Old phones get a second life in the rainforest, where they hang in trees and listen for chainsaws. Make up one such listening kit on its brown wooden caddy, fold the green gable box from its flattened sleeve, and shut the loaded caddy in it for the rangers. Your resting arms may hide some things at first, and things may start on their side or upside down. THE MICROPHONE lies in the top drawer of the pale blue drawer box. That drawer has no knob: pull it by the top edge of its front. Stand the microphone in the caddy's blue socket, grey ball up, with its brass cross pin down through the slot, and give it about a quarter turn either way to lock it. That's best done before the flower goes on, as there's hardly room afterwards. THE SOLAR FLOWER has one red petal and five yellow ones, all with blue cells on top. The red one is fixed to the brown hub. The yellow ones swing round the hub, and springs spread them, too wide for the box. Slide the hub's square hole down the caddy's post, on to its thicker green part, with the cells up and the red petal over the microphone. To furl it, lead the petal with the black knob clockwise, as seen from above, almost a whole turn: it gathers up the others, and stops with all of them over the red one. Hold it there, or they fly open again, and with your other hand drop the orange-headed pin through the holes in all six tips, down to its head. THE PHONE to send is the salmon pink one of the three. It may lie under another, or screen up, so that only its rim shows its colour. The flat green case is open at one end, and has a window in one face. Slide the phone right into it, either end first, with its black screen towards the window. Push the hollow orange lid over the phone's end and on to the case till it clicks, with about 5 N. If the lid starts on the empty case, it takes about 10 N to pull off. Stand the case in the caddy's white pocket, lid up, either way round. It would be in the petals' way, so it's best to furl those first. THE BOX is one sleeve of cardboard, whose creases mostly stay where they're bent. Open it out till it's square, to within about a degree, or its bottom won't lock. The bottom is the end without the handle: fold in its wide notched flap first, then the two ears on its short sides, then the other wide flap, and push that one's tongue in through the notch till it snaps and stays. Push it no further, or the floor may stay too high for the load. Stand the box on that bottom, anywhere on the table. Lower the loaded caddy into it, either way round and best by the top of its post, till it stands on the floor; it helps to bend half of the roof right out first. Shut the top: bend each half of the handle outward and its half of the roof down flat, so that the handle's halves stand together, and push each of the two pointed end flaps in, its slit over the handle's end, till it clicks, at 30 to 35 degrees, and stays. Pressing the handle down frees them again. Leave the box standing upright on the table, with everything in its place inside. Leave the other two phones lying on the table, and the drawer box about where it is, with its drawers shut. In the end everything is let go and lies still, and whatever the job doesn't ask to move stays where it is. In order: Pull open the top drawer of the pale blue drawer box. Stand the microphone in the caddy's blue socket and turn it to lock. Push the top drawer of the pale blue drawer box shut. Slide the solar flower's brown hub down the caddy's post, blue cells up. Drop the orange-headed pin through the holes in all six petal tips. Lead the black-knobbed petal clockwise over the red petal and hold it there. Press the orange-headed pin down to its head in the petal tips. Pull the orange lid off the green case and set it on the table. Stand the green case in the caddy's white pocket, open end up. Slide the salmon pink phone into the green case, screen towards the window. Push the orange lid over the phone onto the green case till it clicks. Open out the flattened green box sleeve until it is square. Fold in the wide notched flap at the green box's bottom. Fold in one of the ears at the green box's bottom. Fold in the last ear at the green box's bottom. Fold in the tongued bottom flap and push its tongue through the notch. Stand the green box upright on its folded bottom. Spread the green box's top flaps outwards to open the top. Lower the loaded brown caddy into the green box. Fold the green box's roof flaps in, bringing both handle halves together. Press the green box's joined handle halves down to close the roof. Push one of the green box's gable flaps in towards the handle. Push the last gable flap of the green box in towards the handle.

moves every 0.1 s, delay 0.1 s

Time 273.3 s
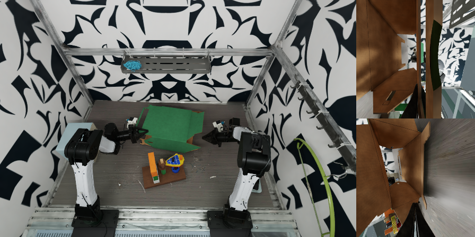C551 R536709380418550527548587484000 L459696383598500521500400501002

R518517547495519494500
R517518546495520495500
R516517543495519495500
R514514532496515496500
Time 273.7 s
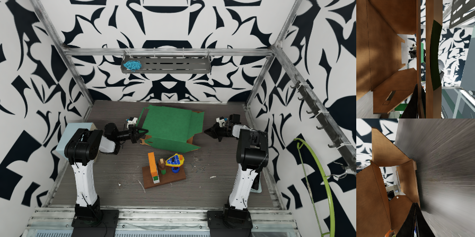C551 R541713394425554539547584474000 L459696383598500521500400501002

R511513528497513496500
R508513523498512496500
R506514522498511496500
R504513519498509496500
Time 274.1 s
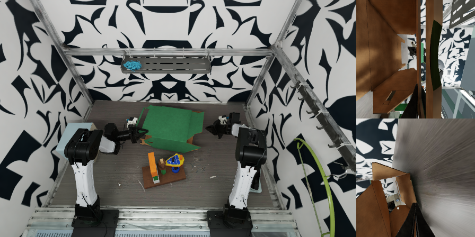C551 R544716402432556547546583467000 L459696383598500521500400501002

R504511517498508497500
R504510515498507497500
R504510513498507497500
R504510512498506497500
